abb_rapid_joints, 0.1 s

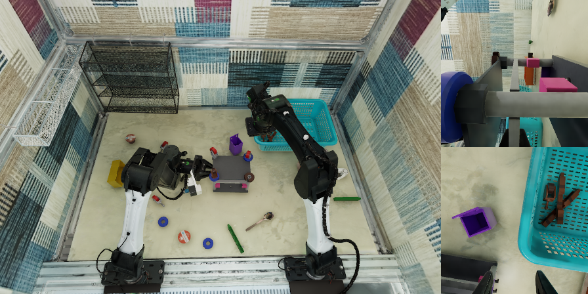R joints 22 124 125 -71 6 13, 466 -132 173, 34 4 -94, 15 -99 1, 39. L joints -17 135 58 78 83 91, 346 24 81, -18 -98 0, 1 0 -100, 6. Camera -168 33 982, 57 -3 -82, -2 -100 1
T_ROB_R: MoveAbsJ [22.4,123.9,125.1,-70.8,5.9,12.6], vmax, fine, tool0;
T_ROB_R: g_MoveTo 39.0;
T_ROB_L: MoveAbsJ [-17.2,135.0,57.8,77.7,83.4,90.9], vmax, fine, tool0;
T_ROB_L: g_MoveTo 5.6;

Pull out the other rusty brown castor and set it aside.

T_ROB_R: MoveAbsJ [26.6,120.0,124.6,-74.6,6.5,16.8], vmax, fine, tool0;
T_ROB_R: g_MoveTo 39.9;
T_ROB_L: MoveAbsJ [-17.4,135.4,57.0,76.9,81.8,91.2], vmax, fine, tool0;
T_ROB_L: g_MoveTo 0.0;
